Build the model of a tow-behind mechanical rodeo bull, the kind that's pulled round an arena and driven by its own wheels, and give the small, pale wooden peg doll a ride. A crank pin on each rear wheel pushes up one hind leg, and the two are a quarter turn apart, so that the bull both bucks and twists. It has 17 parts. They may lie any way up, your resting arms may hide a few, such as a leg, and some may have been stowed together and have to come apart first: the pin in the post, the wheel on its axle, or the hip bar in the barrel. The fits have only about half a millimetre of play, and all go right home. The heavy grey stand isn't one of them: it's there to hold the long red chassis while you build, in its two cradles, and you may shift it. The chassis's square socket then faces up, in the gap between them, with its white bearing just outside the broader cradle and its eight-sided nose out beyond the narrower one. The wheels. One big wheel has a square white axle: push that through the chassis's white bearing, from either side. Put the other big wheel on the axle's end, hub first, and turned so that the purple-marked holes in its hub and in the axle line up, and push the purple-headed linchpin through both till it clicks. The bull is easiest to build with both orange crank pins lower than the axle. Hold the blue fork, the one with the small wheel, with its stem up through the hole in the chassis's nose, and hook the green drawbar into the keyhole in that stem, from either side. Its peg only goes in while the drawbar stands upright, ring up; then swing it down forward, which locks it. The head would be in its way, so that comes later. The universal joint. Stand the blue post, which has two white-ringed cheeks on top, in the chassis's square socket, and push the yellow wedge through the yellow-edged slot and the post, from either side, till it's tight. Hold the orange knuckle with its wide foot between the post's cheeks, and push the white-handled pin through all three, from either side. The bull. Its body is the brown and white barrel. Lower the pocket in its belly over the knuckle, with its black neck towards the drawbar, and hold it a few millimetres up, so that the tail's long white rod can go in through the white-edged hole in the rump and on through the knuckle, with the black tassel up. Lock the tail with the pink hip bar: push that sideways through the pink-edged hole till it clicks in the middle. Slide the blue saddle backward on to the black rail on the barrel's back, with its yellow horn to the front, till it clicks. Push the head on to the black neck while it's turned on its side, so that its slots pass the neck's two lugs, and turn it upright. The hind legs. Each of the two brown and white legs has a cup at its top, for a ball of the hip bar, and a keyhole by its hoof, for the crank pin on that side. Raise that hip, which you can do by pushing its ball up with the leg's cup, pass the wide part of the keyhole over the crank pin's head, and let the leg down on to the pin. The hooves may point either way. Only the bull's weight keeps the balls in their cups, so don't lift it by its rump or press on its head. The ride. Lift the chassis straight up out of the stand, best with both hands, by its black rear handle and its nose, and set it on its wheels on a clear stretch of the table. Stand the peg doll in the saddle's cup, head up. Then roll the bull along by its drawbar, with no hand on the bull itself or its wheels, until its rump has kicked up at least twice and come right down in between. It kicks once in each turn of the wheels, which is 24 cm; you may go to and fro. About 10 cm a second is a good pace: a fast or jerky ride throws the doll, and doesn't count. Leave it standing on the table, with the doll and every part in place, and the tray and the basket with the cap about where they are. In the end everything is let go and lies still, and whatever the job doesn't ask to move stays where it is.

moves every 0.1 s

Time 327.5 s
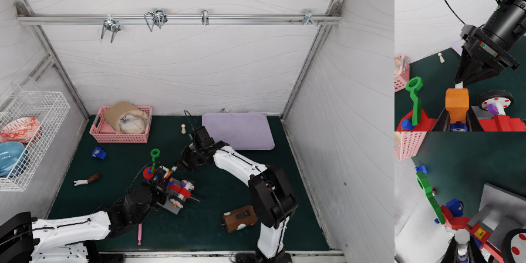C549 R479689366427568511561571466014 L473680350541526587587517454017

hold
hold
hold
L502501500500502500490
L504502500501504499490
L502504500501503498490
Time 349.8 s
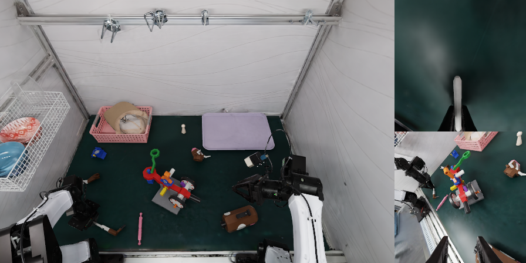C549 R533661329419548533557550565037 L397722319504600498539501592007

L501477501500500500494
L501479504501500501494
L502480503
L503477502
L503474501501500501494
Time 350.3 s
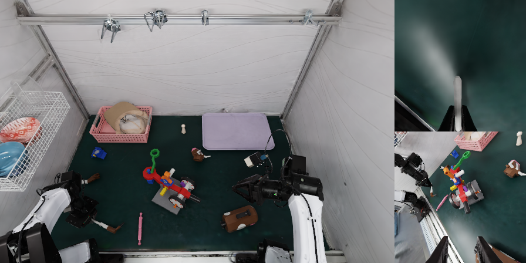C549 R533661329419548533557550565037 L398715320503600498540501592007

L507465502502499503494
L511458501502499504494
L519444506506498506494
L525434508509496507494
L534434516515496507494
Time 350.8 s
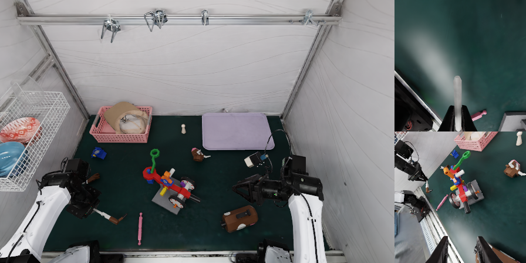C549 R533661329419548533557551565037 L405696325496599510544493589007

L538439522519495506494
L545450526522495503494
L549454531525494500494
L555457533526496497494
L560458535527497494494
